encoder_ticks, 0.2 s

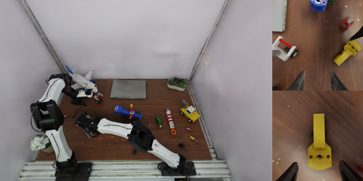R joints 69 141 124 -48 12 25, 232 226 56, 34 31 -89, 67 -74 0, 72. L joints 9 120 110 -88 30 103, 383 283 151, -1 -51 -86, -100 2 0, 47. Camera -120 -53 896, 63 -1 -78, -1 -100 1
2837,3655,3460,1499,2184,2338,72,2154,3411,3298,1048,2391,3223,47

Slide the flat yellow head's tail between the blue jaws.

2828,3685,3477,1511,2182,2329,73,2154,3411,3299,1048,2391,3223,46
